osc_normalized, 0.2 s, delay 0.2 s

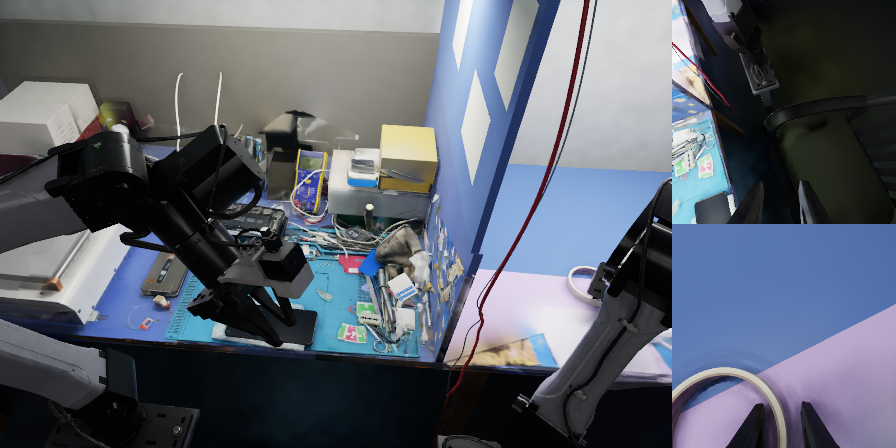R 356 -543 13, 62 -31 -72, -45 -89 -1, 28. L 36 34 270, -27 -65 -72, -93 37 1, 28. Camera -245 -62 709, 72 8 -69, 11 -99 0

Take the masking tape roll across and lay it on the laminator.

[0.000, 0.006, 0.000, 0.000, 0.000, 0.000, 0.83, 0.000, 0.000, 0.000, 0.000, 0.000, 0.000, 0.40]
